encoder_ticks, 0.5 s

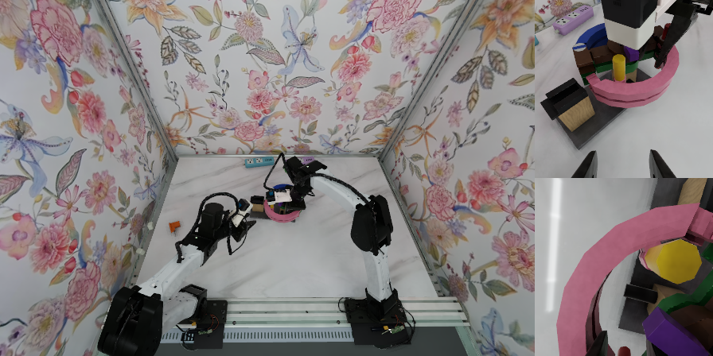R joints 33 123 110 -69 -17 -62, 350 -17 109, -4 32 -95, 99 12 0, 27. L joints -18 63 29 2 29 16, 282 129 143, 56 -68 -47, -77 -64 1, 36. Camera -128 70 892, 63 -1 -77, -1 -100 0
2425,3442,3298,1268,1856,1338,27,1845,2768,2373,2069,2374,2229,36

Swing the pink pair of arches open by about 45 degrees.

2425,3442,3296,1275,1855,1338,33,1845,2768,2373,2069,2374,2229,36
